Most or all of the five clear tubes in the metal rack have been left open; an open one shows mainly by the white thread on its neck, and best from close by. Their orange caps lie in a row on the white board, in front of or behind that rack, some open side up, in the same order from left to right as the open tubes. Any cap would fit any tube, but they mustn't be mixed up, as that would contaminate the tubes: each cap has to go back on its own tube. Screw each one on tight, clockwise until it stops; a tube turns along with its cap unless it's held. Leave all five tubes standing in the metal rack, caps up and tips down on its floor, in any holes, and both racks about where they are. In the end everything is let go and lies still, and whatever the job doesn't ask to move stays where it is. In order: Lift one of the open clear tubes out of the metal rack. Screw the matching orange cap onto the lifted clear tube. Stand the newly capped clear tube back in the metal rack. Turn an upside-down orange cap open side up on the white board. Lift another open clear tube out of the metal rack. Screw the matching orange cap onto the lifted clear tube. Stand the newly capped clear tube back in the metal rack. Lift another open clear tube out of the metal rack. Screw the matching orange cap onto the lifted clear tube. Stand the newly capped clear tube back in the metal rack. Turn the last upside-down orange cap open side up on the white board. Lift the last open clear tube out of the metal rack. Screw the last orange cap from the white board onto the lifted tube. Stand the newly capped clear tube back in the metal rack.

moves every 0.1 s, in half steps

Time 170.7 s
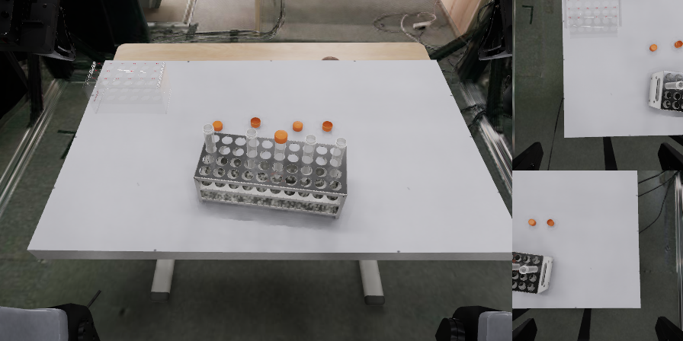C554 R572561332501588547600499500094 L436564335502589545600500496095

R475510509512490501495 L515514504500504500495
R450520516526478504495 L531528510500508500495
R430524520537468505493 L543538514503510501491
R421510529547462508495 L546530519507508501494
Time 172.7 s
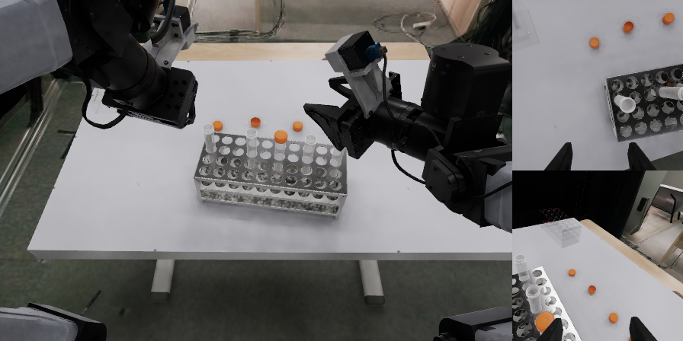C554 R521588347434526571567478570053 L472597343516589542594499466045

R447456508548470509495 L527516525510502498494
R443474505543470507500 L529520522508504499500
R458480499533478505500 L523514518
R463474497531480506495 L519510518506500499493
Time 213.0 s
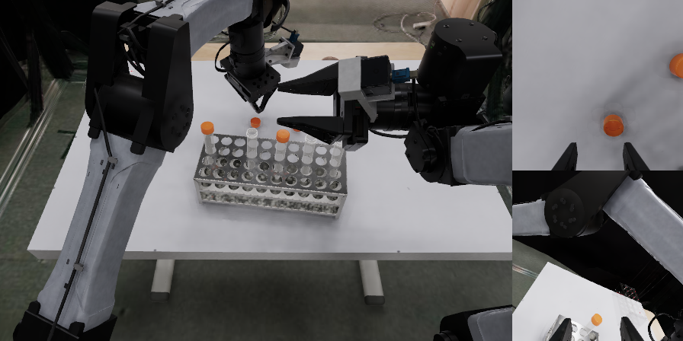C554 R506577329400500503502451587039 L499629381507599509558504419039

R500500504498494501500 L500520480486506502500
R498500505 L498514477487504499500
R498500505 L497510479488504499500
R499500507 L497510479488504499500
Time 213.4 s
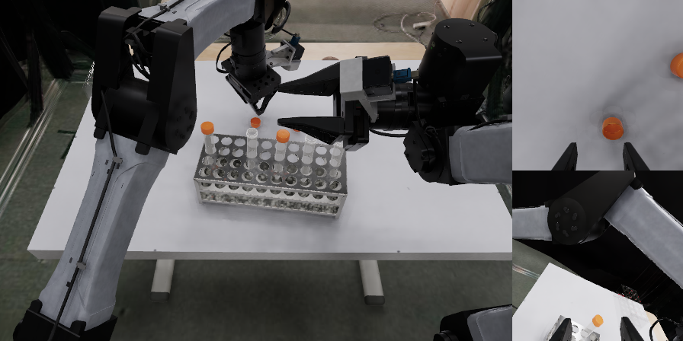C554 R506577329400500501501451587039 L499630381506600507557503418039

R498500505 L497510479488502499500
R498498505 L499510483491502500500
L499508487494500501500
L497508493
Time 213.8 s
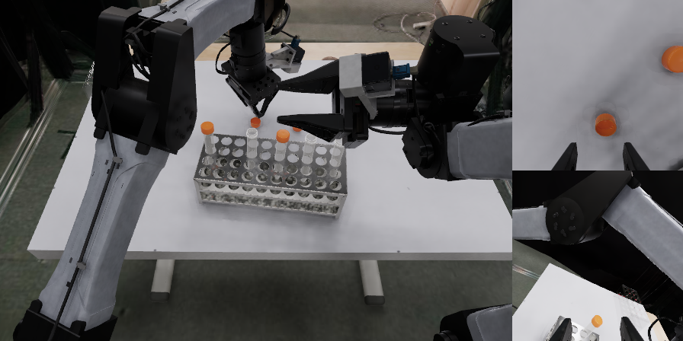C554 R506577329400500501501452588039 L499630379507600504556500417039

L498508495
L498508496
L497508499
L497506499
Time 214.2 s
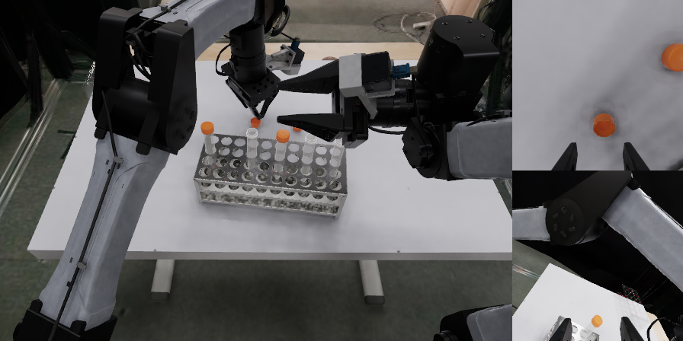C554 R506577330400500500501452588039 L499631378507600503556499417039

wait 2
L501496502
L502496504
L502496504
L502496504
L499496503
L500496504
L501496502
L501496502
L501496502
L499496503
L501496502
L506508504
L511518504
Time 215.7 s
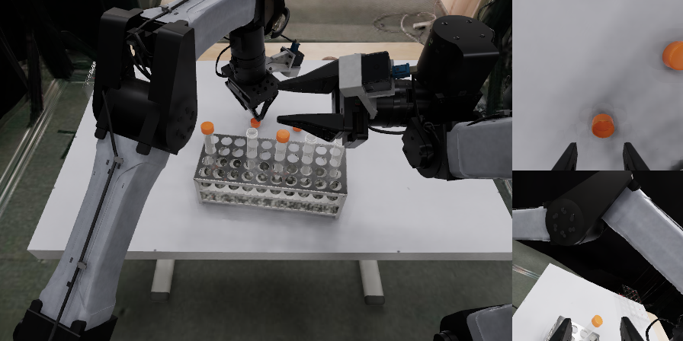C554 R506577330400500500501452588039 L499632378506600502556499417039

L511526504
L509536500
L505544496
L501544493
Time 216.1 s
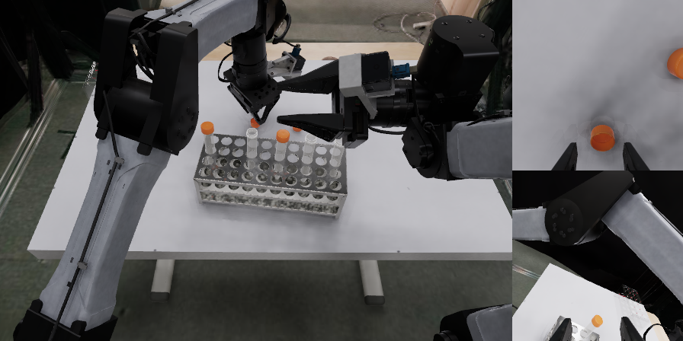C554 R506577330400500500501452588039 L499635378507600503556499417039

L501532497
L503518501
L504506505
L504506500
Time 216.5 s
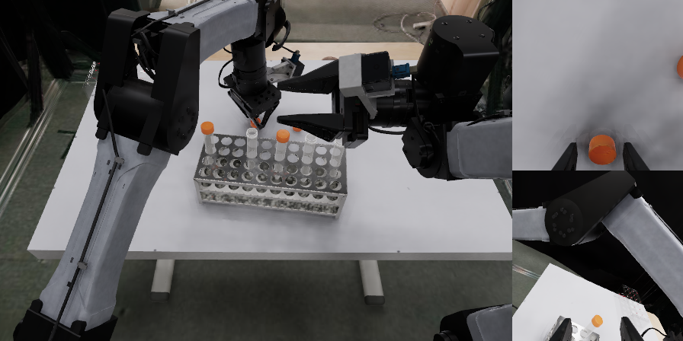C554 R506577330400500500501452588039 L499638378507600503556499417039

L504506498500500500493
L504506498498500501493
L501506497498500501486
L500506496498500501486
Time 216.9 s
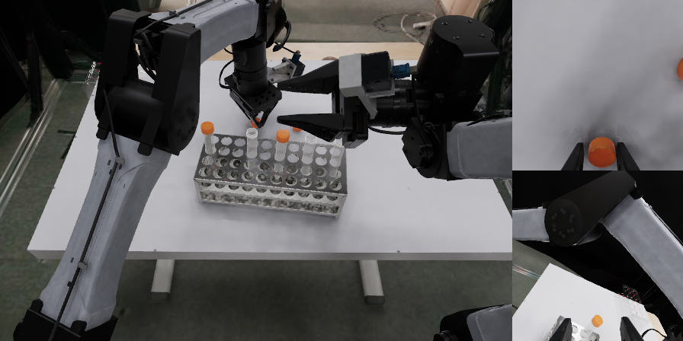C554 R506577330400500500501452588039 L500638378507600503556499417028

L501504497498500501486
L499502498498500501488
L499502498498500501488
L499502498498500501493
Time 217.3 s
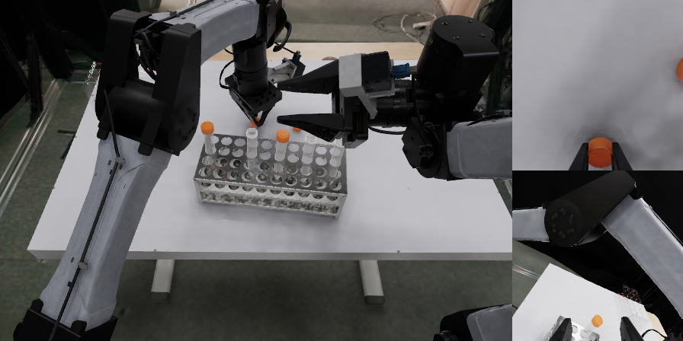C554 R506577330400500500501452588039 L500638378507600503556499417020

L499502498500500500493
L499474498499498498493
L500446496
L502426484495488485490
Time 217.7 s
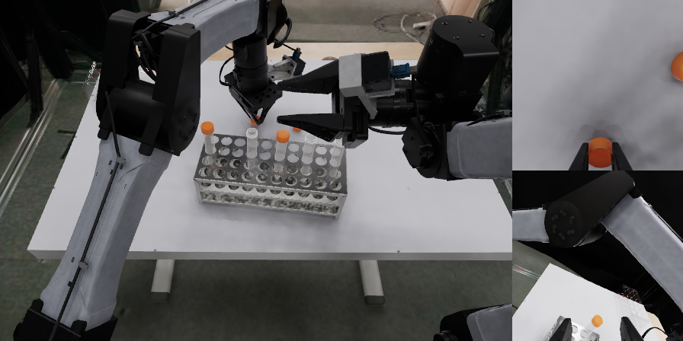C554 R506577330400500500501452588039 L500635378507600503557499418020

L500418470492478473490
L500420456488472464490
L504400459493468455490
L505388472499468448490
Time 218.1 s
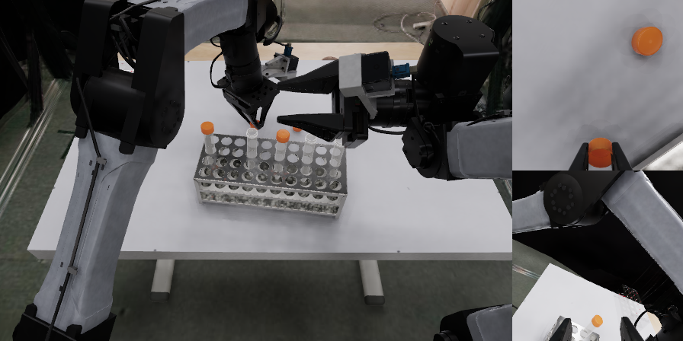C554 R506577330400500500501452588039 L500630369518598494565483426020

L511390475503470444490
L515398476504474441490
L518404472504476439490
L519404474505480437490
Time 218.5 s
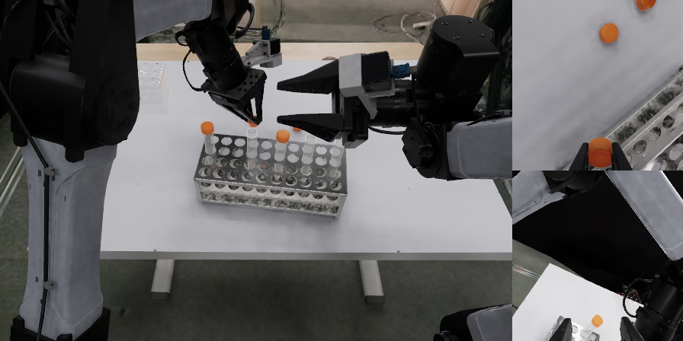C554 R506577330400500500501452588039 L500620362541591494570465438020

L519402474507482436490
L517400475510486434490
L518398472510488434490
L518398472512490433490
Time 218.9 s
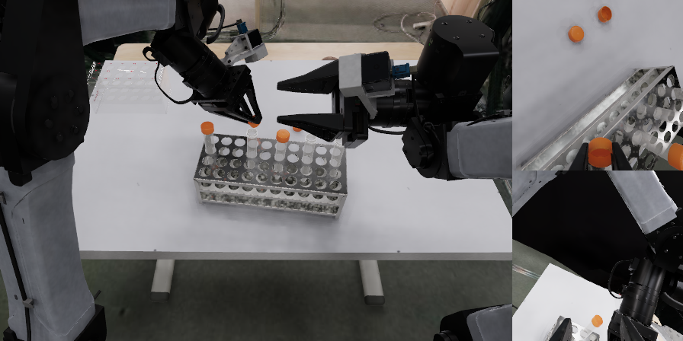C554 R506577330400500500501452588039 L500613355563578497564446446020

L517398470514490433490
L517398469516492434490
L514396468516494434490
L515392469518496433490
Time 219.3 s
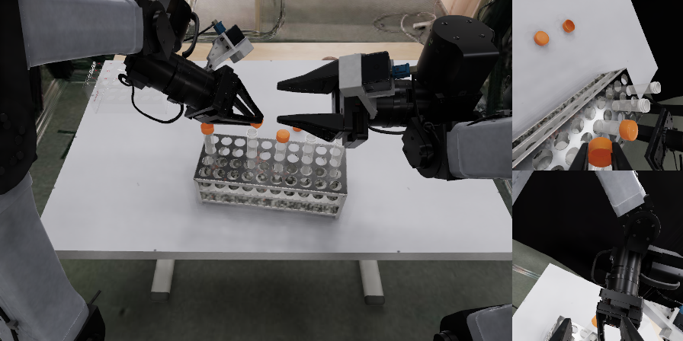C554 R506577330400500500501452588039 L501605348581558501551430451020

L511392466517498431490
L509394461517500431490
L506392460518500433490
L505388456518502433490
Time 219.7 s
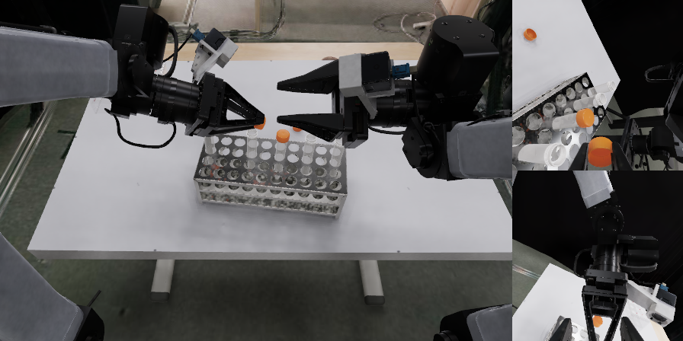C554 R506577330400500500501452588039 L502597341594534505533417454020

L502382455520504432490
L500376445516504434490
L496368436515504436490
L495380443517504449490
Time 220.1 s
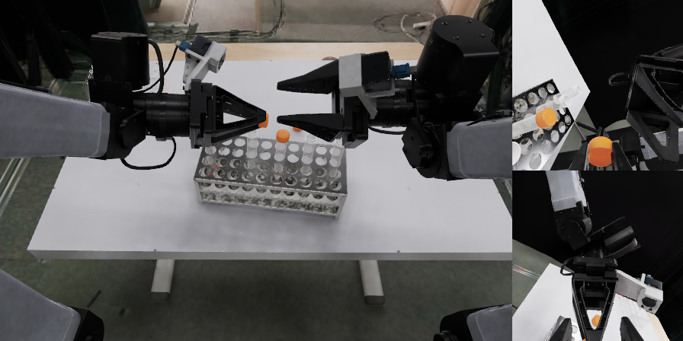C554 R506577330400500500501452588039 L503591336599513508515410458020

L492390447520504461490
L491404451522504471490
L493420459523504479490
L494434472525504487490
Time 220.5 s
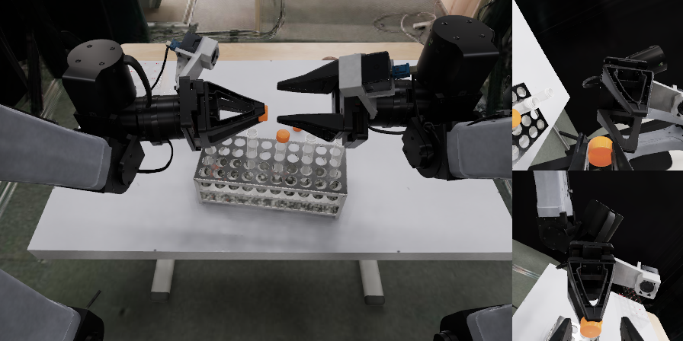C554 R506577330400500500501452588039 L503584333600500508503408460020

L493448479525504491490
L493462484522502495490
L493468484520502496490
L494474485519500498490
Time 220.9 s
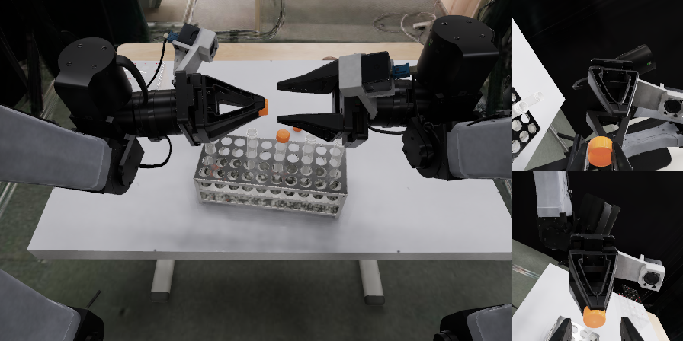C554 R506577330400500500501452588039 L503580331600497507500410456020

L494476487517500499490
L496482491513500499490
L497494499508498499490
L497504503
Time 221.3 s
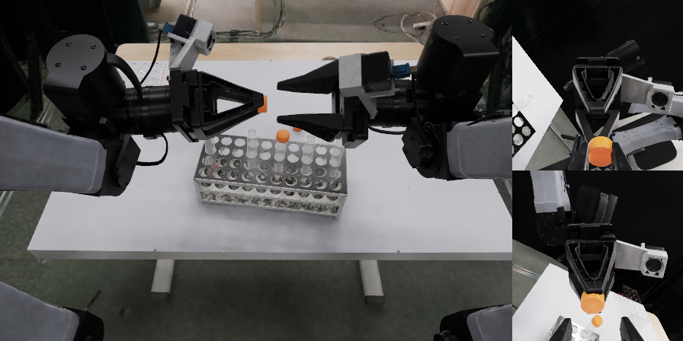C554 R506577330400500500501452588039 L502577329600495505499413450020

L498506505
L498506505
L500506504
L500506504
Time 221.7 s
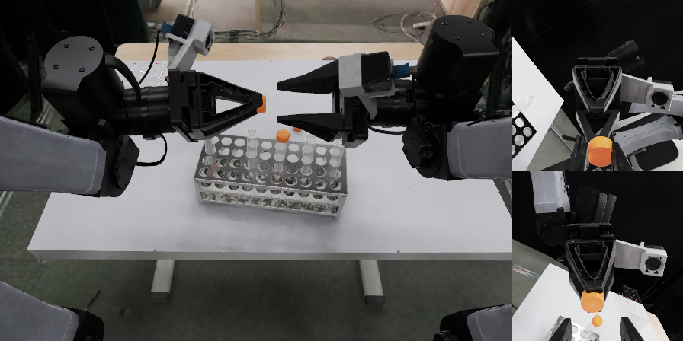C554 R506577330400500500501452588039 L502577329600495506499414449020

L502506504
L502504504
hold
hold
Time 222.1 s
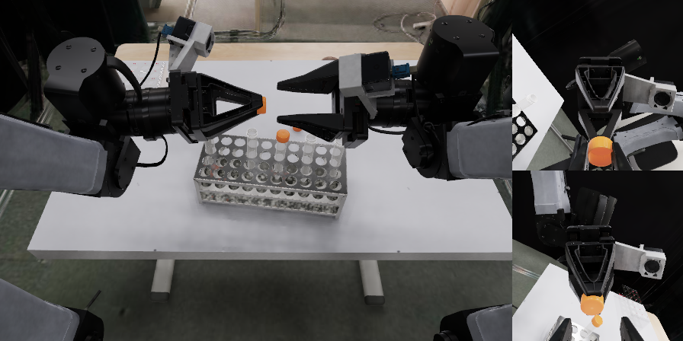C554 R506577330400500500501452588039 L502577329600495506499413450020

hold
R493502499
R485506496
R488506497
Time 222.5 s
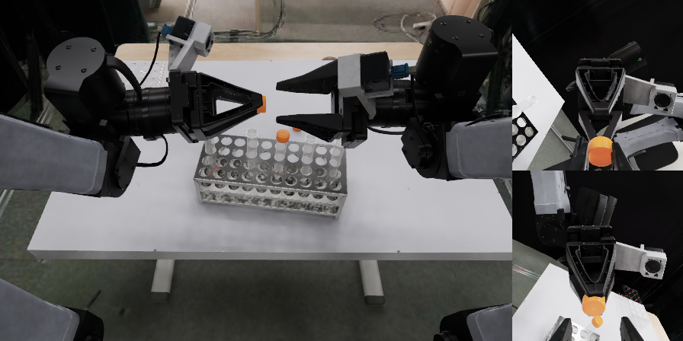C554 R506577330400500500500452588039 L502577330600495506499413450020

R483506497
R483504497
R481504497
R481504497
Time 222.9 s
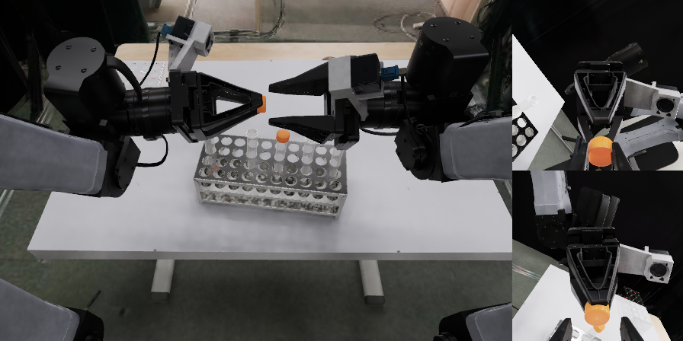C554 R503577329400500500500452588039 L502577330600495507499413450020

R480504500
R480504500
R485502500
R491500500
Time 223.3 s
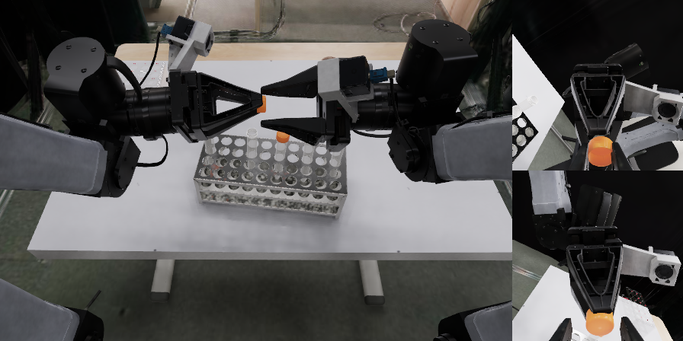C554 R501578329400500500500453588039 L502577330600495507499413450020

R496498500502502499493
R496498500502500499493
R495498498502500499486
R497496497503500501486
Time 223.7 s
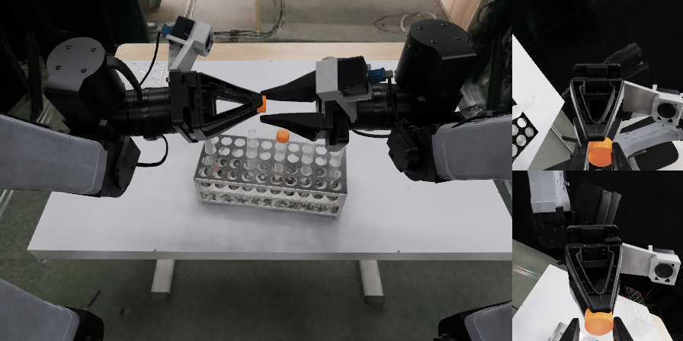C554 R501578329400501501500452588024 L502577330600495507499413450020

R497496497503500501486
R498496496503498501487
R498496495503498501488
R498496495503498501493
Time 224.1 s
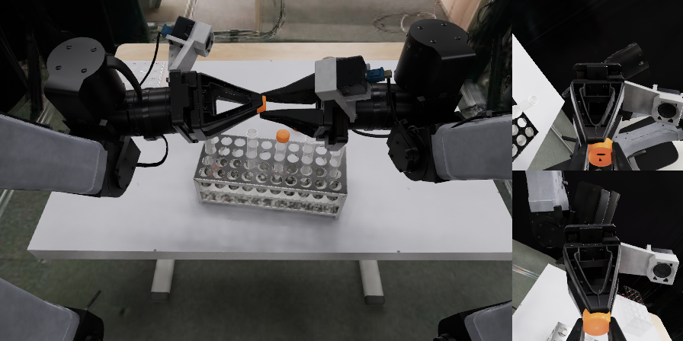C554 R500578330400501501501452588020 L502577330600495507499413450020

R498496496503498501493
R498496496503498501493
R498498496
R498498496
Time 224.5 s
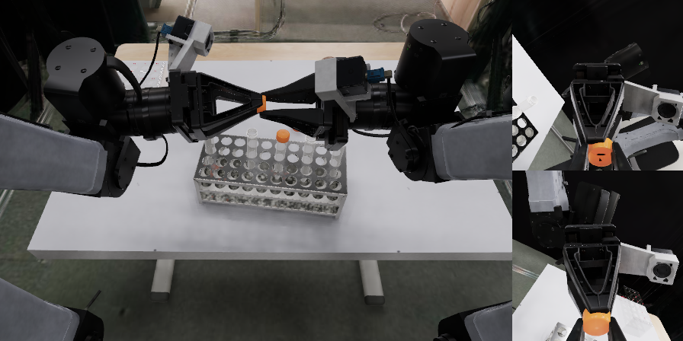C554 R500578330400500501501452588020 L502577330600495507499414450020

hold
hold
hold
L500500500498500501518
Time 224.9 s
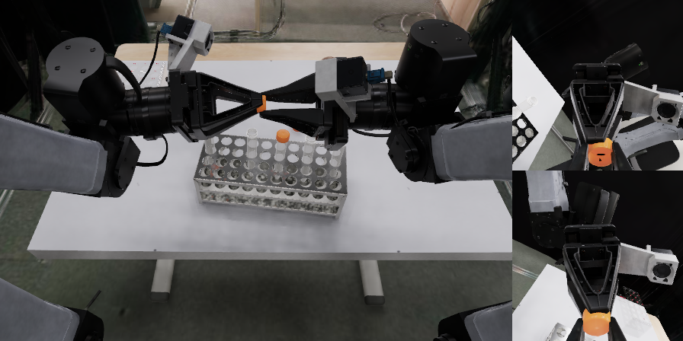C554 R500578330400500501501451587020 L502577330600495506499414449020

L500502500496500502518
L500502500496500502513
R507506506495502498490
R507506506495502498490 L500496500
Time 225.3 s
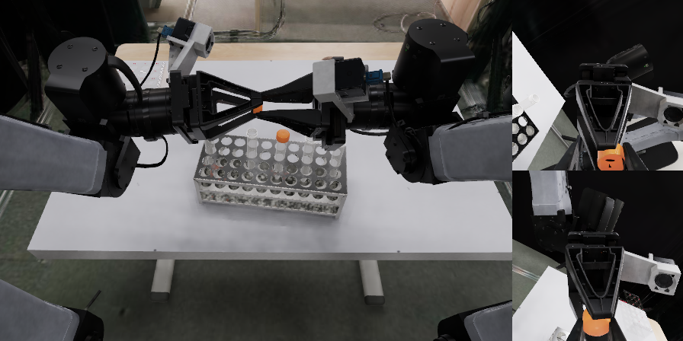C554 R499578328400500499500450587020 L502578330600496507500413451037

R507506506 L500496500
R522518525498506490490 L497494499
R539530544498510481490 L497492499
R535526539499510483490 L497490499
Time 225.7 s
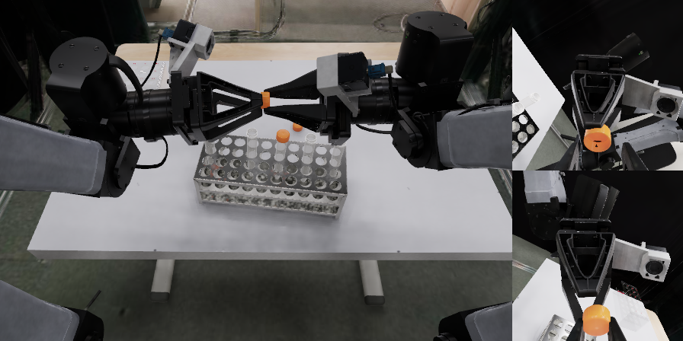C554 R502579332400503502500451587020 L502579330600496507500412453037

R517540538493510475490 L497492497
R501560537488510464490 L495494498
R496566550484512455490 L493494499
R495580548479514448490 L493494499
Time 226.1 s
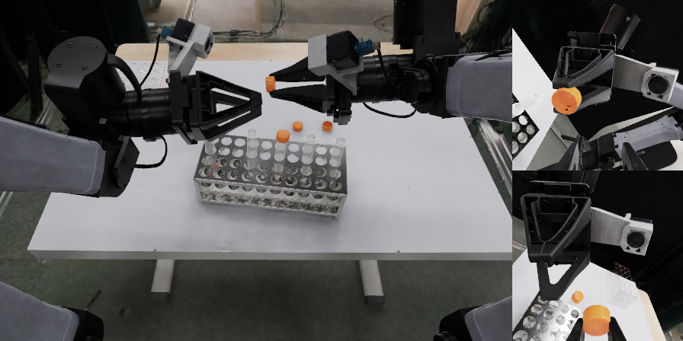C554 R504582343402518509499450587020 L502578330600496507500412452037

R497592537474514446490 L492494497
R500590530471512445490 L492494497
R502582530473512444490 L492494497
R504576529473510444490 L491494495
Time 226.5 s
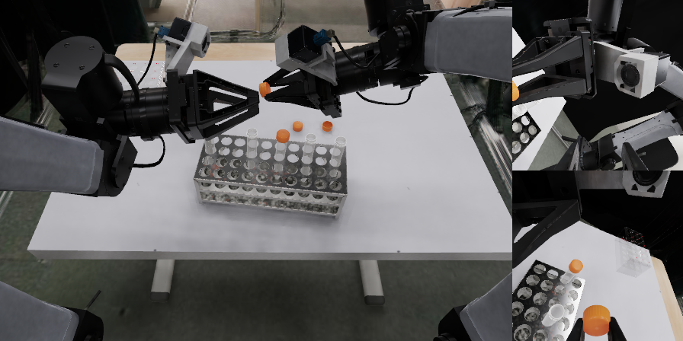C554 R502591350410542512493460591020 L501578331600496508500412452037

R503574523473510444490 L493494494
R504574520473510444490 L493496494
R508576518473510444490 L493496494
R510574517473510444490 L491496495
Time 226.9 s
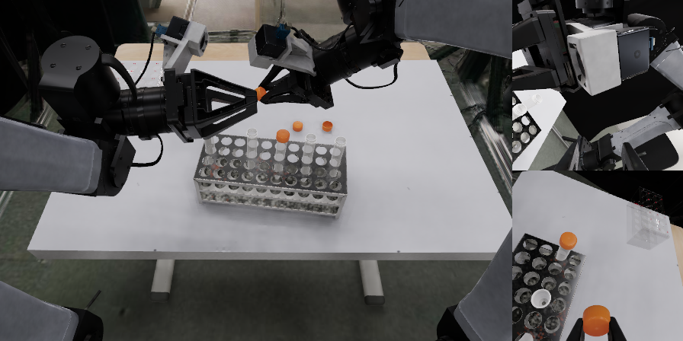C554 R501598355422562511489469594020 L500578331600496508500413451037

R512572517475508443490 L491498495
R514572516474508442490 L491498495
R515572513474510442490 L493500494
R516574511474510442490 L493500494
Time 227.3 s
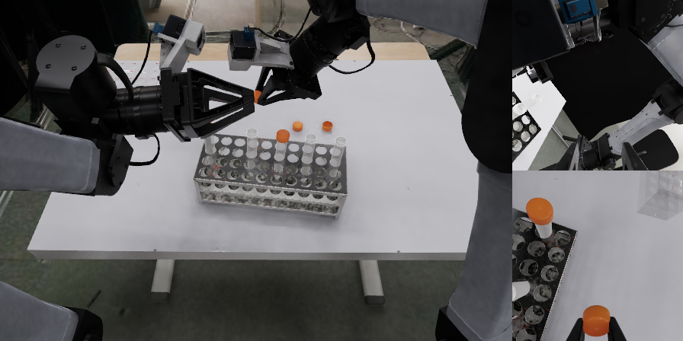C554 R500606362442581508485480597020 L499577330600496507500413451037

R517574510476510441490 L493502494
R519574509478510440490 L491502495
R521574508479510439490 L491502495
R523576507481508438490 L491504495
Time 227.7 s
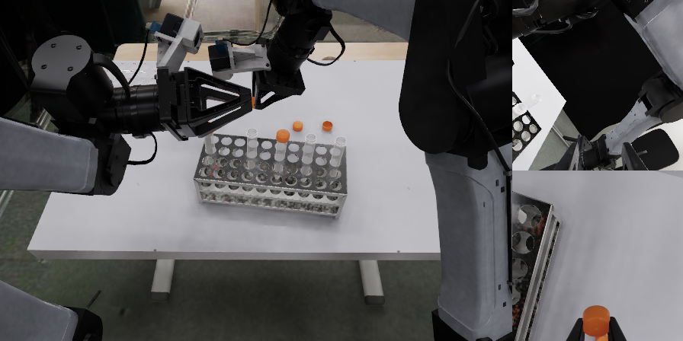C554 R499615368465593506485488598020 L499577330600496507500413450037

R525576507483508437490 L493504494
R527576506484506439490 L493506494
R528558494485504452490 L494506496
R530556484486504463490 L494508496
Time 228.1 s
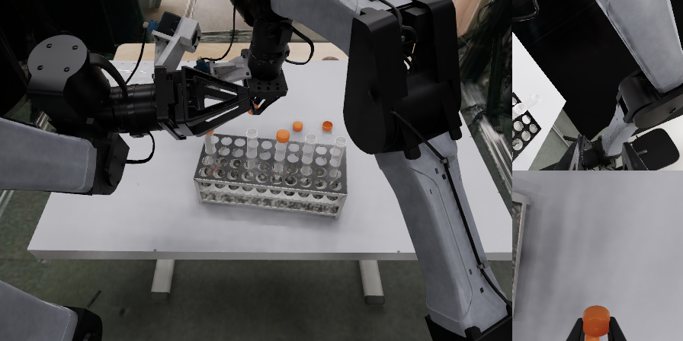C554 R498624373487599504485494599020 L498576330600496507500414450037

R531550477488504473490 L496508495
R524548485490502478490 L496508495
R518550486490500483490 L496510495
R513554485489500485490 L496510495
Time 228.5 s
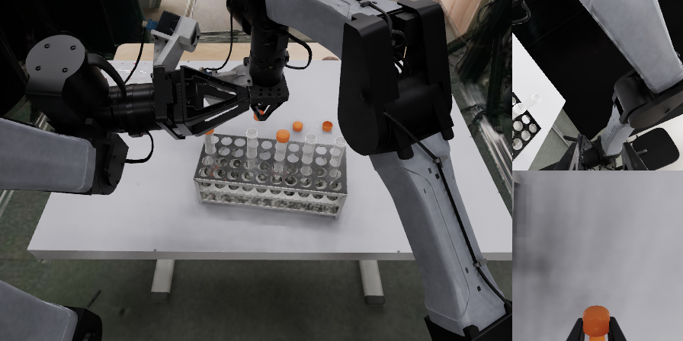C554 R501627372493600503486496599020 L498576330600495507500414449037

R509550485490500487490 L497510497
R508544488492500488490 L497510499
R507544486492498488490 L497506499
R507546486492498486490
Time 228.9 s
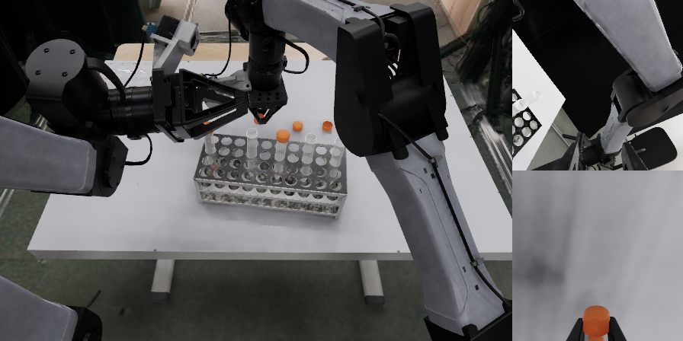C554 R501630373496600504487496599020 L497577330600496506499413451037

R508546483490498487490
R510542483491500489490
R508530483491500491490
R509524485492500492490
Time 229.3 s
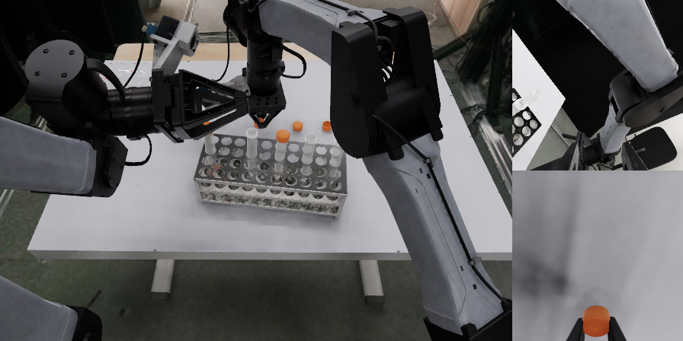C554 R501633373497600503486497599020 L497577330600496506499413451037

R508522483491500491490
R508522483491498491490
R508522483492498492490
R507516486493498494490
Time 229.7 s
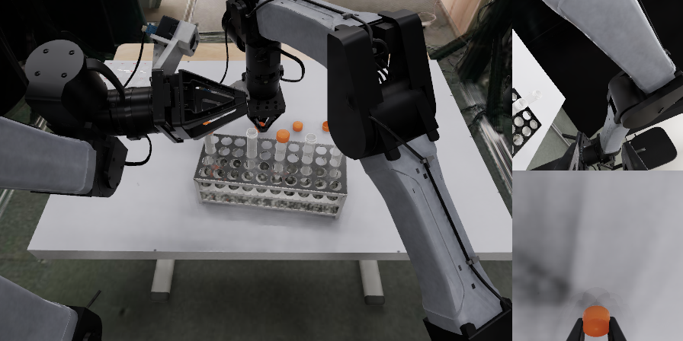C554 R501635372500600501486499599020 L497577330600496506499413451037

R505506491
R506504493
R502504495
hold
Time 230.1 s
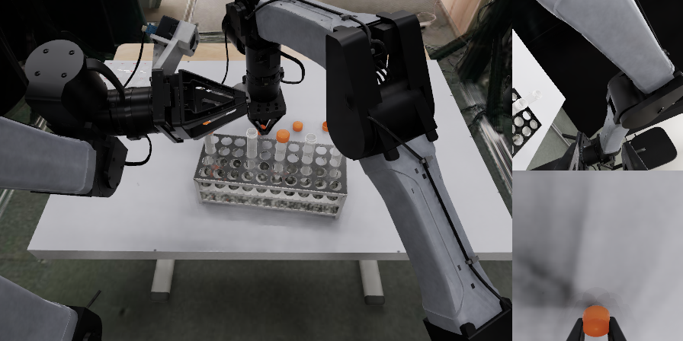C554 R502636371501600499486501599020 L497577330600496506499413451037

hold
hold
R500500500500500500514
hold
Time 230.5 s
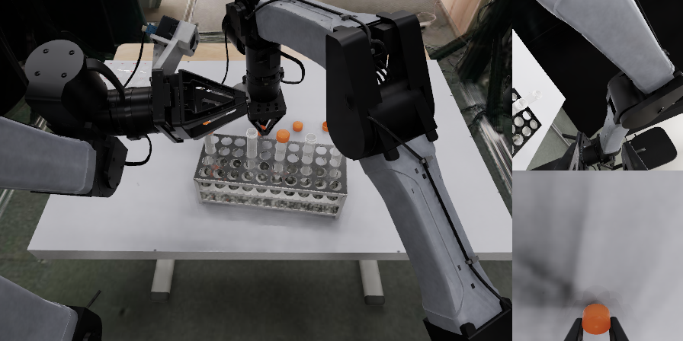C554 R502636371501600499486501599027 L497577330600496506499413451037

hold
R500500500500500500491
R500500500500500500493
R500500500500500500495
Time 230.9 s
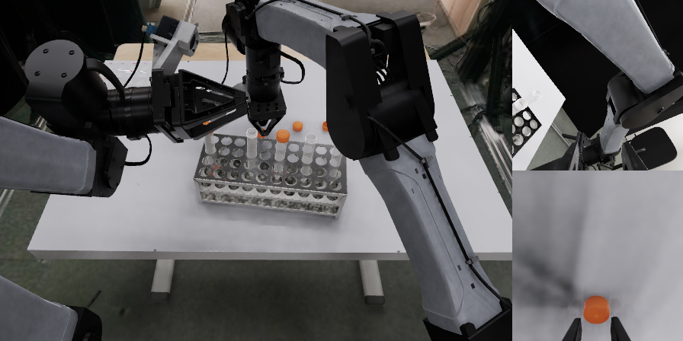C554 R502636371501600499486501599025 L497577330600496506499413451037

hold
hold
hold
R500500500500500500511
